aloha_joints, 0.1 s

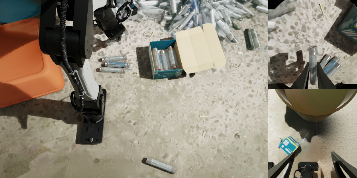R joints -12 78 97 -84 -6 -12, 277 -273 307, 44 0 -90, 1 -100 0, 94. L joints 84 94 60 -48 11 45, 64 534 71, 20 12 -97, 62 -78 3, 19. Camera 145 1 750, -1 42 -91, 100 3 0
[1.466, 1.639, 1.052, -0.842, 0.186, 0.777, 0.20, -0.214, 1.360, 1.697, -1.463, -0.097, -0.205, 1.00]

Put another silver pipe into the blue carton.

[1.338, 1.543, 1.053, -0.888, 0.099, 0.437, 0.07, -0.214, 1.360, 1.697, -1.463, -0.097, -0.205, 1.00]
